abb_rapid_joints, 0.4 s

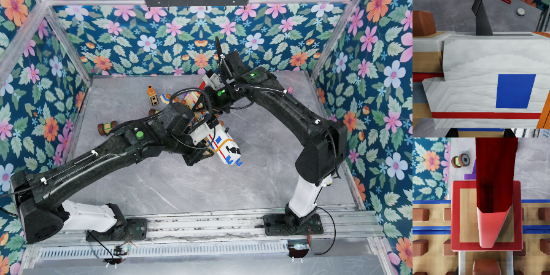R joints 32 102 100 -53 -34 35, 330 14 260, 8 72 -69, 18 -69 -70, 32. L joints -54 74 71 -42 14 2, 182 -9 256, 19 -68 -71, -90 -41 14, 32. Camera -148 10 877, 51 -2 -86, -3 -100 1
T_ROB_R: MoveAbsJ [31.7,102.1,100.4,-52.9,-34.3,35.0], vmax, fine, tool0;
T_ROB_R: g_MoveTo 32.4;
T_ROB_L: MoveAbsJ [-54.4,73.7,70.5,-42.4,13.8,2.4], vmax, fine, tool0;
T_ROB_L: g_MoveTo 32.4;

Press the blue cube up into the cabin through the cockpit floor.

T_ROB_R: MoveAbsJ [32.2,102.6,99.9,-52.4,-33.9,35.3], vmax, fine, tool0;
T_ROB_R: g_MoveTo 0.0;
T_ROB_L: MoveAbsJ [-54.4,73.8,72.3,-38.3,13.6,2.0], vmax, fine, tool0;
T_ROB_L: g_MoveTo 0.0;
